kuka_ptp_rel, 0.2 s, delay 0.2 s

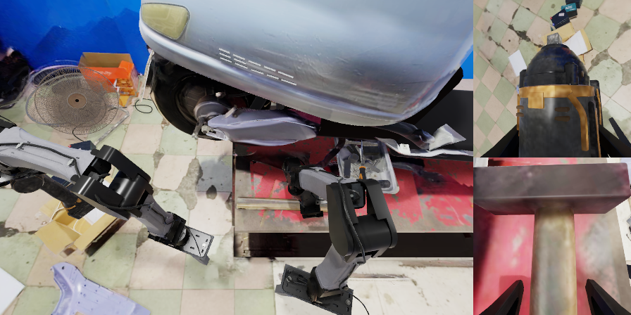R joints 29 105 54 -47 35 106, 263 -187 16, 15 -56 -81, -96 -27 1, 68. L joints 93 92 96 -61 1 40, -20 631 261, -2 53 -85, 79 -51 -34, 65. Camera -83 -2 812, 48 17 -86, 34 -94 0

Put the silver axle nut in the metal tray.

R: PTP_REL {A1 4.20, A2 -2.94, A3 3.31, A4 -6.41, A5 2.42, A6 1.21}
R: GRIP(68.3)
L: PTP_REL {A1 -0.04, A2 -0.12, A3 -0.13, A4 0.01, A5 -0.02, A6 -0.03}
L: GRIP(24.1)
